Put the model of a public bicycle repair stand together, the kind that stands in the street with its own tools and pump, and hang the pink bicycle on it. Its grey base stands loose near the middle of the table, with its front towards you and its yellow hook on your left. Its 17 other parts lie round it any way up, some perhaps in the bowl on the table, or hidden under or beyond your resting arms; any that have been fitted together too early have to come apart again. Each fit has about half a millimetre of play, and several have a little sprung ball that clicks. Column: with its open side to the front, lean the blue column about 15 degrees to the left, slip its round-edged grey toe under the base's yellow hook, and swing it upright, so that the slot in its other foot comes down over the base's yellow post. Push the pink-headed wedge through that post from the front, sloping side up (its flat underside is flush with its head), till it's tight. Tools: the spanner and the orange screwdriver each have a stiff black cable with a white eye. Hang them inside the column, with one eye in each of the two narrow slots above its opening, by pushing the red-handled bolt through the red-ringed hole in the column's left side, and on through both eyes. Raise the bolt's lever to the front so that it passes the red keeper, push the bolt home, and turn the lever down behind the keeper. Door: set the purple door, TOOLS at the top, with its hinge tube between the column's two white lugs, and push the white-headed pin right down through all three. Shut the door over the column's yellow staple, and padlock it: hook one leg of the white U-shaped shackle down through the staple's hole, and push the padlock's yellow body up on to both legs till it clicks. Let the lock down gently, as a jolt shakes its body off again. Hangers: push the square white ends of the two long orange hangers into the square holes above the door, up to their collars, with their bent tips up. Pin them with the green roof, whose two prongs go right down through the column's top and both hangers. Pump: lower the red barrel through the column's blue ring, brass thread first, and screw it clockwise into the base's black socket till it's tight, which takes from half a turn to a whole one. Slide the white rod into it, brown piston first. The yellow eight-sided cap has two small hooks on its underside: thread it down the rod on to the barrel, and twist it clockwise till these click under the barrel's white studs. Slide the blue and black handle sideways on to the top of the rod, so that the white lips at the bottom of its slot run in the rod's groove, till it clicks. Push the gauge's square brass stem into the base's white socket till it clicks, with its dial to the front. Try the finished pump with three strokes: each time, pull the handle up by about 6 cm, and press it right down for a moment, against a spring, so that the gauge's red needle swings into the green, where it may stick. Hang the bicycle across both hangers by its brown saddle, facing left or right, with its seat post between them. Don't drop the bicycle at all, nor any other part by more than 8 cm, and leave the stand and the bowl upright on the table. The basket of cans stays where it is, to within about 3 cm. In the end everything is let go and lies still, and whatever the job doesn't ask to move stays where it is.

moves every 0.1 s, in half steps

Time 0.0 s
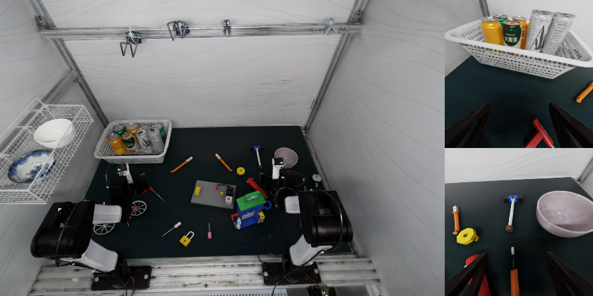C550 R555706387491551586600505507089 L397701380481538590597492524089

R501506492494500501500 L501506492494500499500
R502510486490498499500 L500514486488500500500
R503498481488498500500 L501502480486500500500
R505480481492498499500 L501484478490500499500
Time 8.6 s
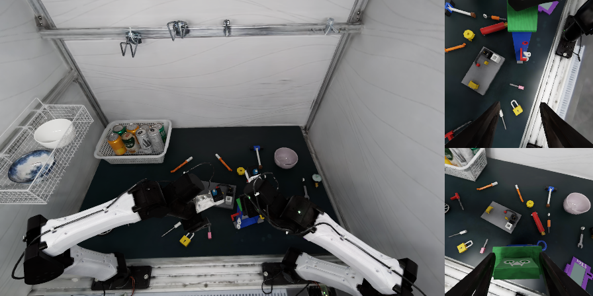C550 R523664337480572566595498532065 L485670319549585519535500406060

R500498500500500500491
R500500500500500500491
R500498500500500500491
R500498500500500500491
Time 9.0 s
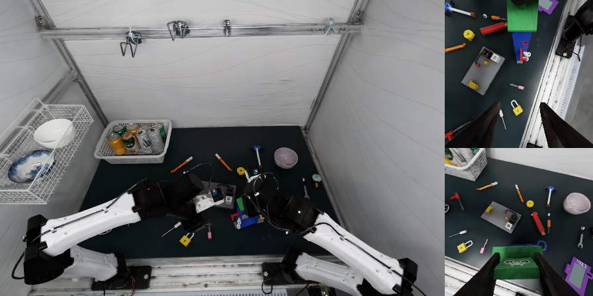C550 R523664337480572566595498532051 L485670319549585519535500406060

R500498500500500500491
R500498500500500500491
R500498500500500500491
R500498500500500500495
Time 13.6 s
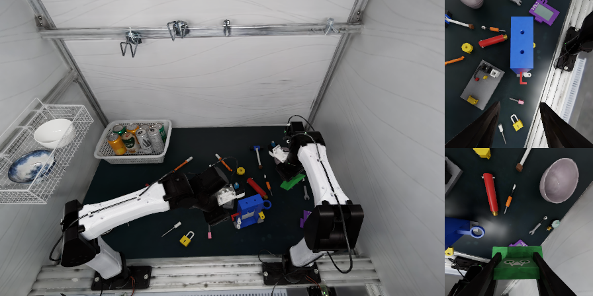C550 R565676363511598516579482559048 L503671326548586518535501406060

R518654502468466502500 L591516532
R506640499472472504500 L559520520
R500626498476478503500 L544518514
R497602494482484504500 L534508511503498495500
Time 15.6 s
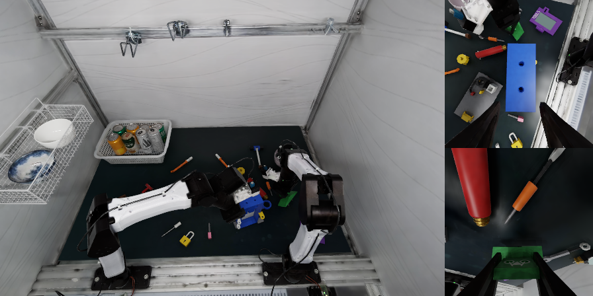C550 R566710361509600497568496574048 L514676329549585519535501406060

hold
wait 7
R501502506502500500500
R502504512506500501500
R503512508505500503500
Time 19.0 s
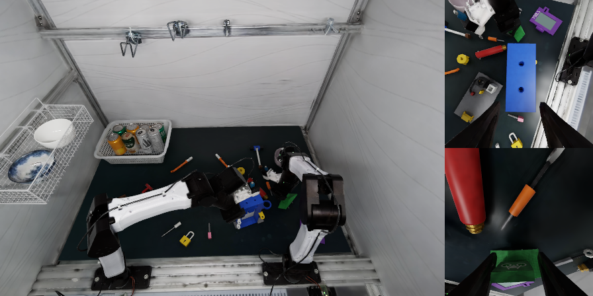C550 R566713362506600500568495573063 L514676329549585519535501406060

R502500488494500499500
R503490477490500497500
R502480467486500498500
R501462480490500497500
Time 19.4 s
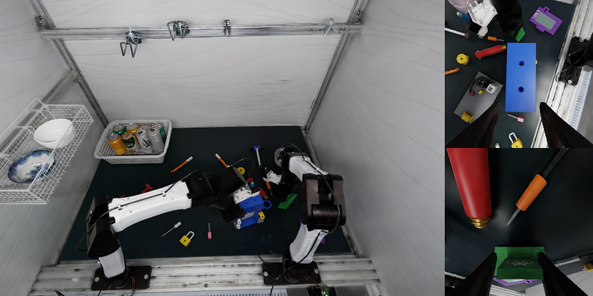C550 R566713358506600495568500573063 L514676329549585519535501406060

R502444500499500496500
R502442516508500497500
R502448518510500497500
R501460510508500497500
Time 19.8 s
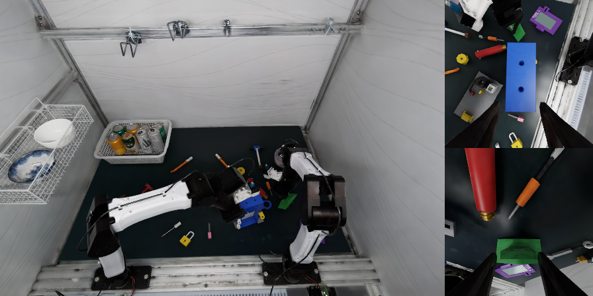C550 R566708360506600495568500573063 L514676329549585519535501406060

R501470506506500497500
R501476504506500497500
R501478506506500497500
R501478508508500497500
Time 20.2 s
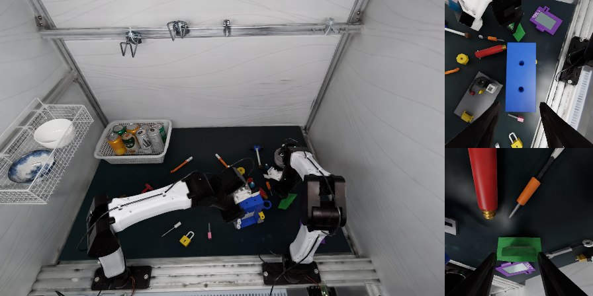C550 R566707359506600494568500573063 L514676329549585519535501406060

R501478510508500497500
R501480510508500497500
R503486508
R502496502
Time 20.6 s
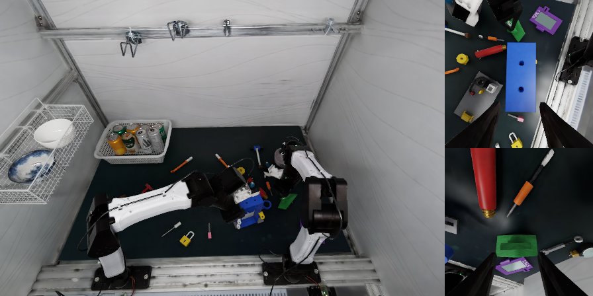C550 R567704361507600498568497573063 L514676329549585519535501406060

hold
hold
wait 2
L511506505502500498500
L521512509503500495500
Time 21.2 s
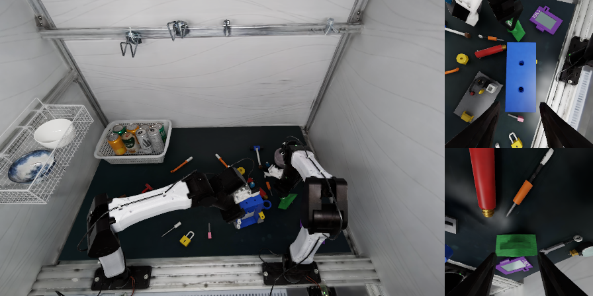C550 R567704361507600498568497573063 L514676329549585519535501406060

L528528510
L530538510502500498500
L525534507
L523522505502502498500
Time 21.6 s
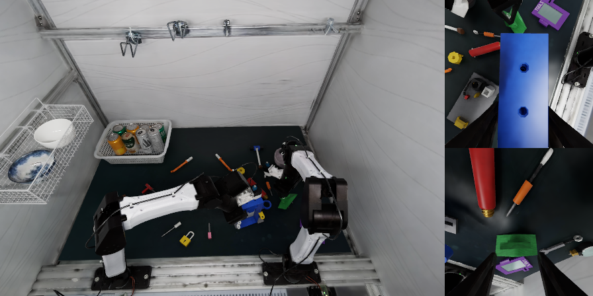C550 R567704361507600498568497573063 L516684330546587519535501407060

L519508503
L519498503503502494500
L516492502503500494500
L514492502501500494500
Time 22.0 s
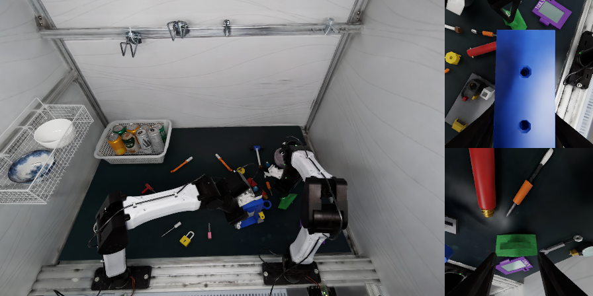C550 R567704361507600498568497573063 L517685330547587519536501407060

L512494500
L512492500501502494500
L512492500501500494500
L510494501
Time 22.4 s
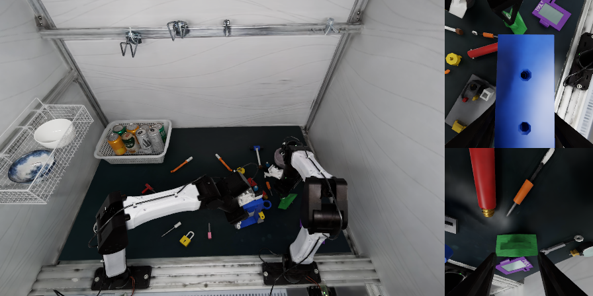C550 R567704360507600497568497573063 L518685331548586519536501407060

L508494501502500498460
L504496499502500498460
L504498499500500500460
L502498500500500500465
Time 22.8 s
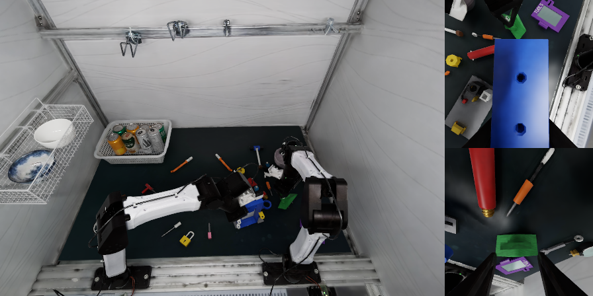C550 R567704360507600497568497573063 L518685331548586519535501406036

L502498500500500500465
L502498500500500500465
hold
hold
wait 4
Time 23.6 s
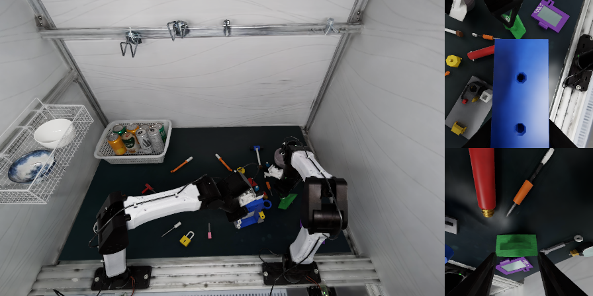C550 R567704361507600497568497573063 L518685331548586519535501406036

hold
L492496499498500502490
L485496496497500506490
L481482493495504509490
L474470487495508511490
L464454489493518509490
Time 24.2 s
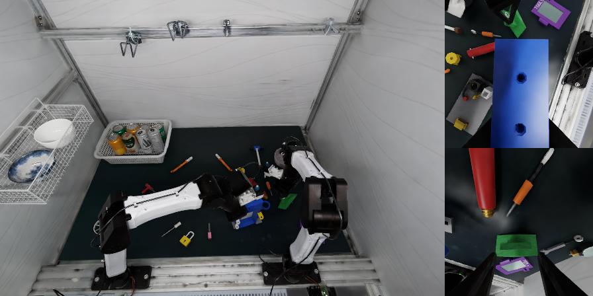C550 R567704361507600497568497573063 L517683330544588517534501406036

L461438493493528507490
R499500496498500500500 L451420511492538499490
R499500494 L438406535491546491490
R501494490496502499500 L422404561493550481490
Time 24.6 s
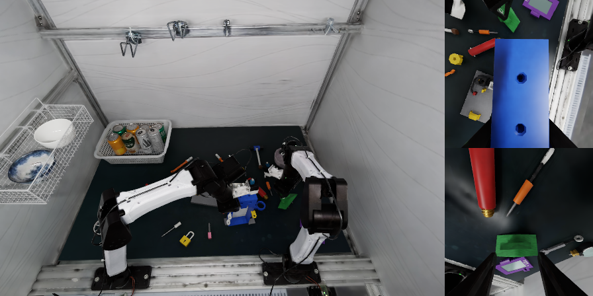C550 R567704360507600497568497573063 L509675334543590506521497402036

R500486488494504499500 L413406573496556474490
R492472489495504497500 L406426582501558465490
R483458492499502496500 L406438582506558457490
R456442504511496492500 L406470580510552452490
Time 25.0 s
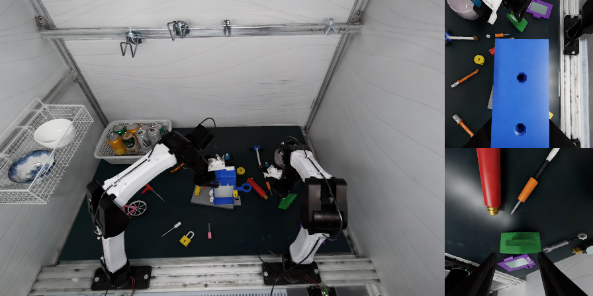C550 R566703359508600495569499572063 L494667350551586499506495400036

R435434511521492491500 L408488577511548450490
R400434510535482493500 L420510563510540454490
R378440509546476496500 L432524552510532456490
R359456499557470502500 L459528528507524461490
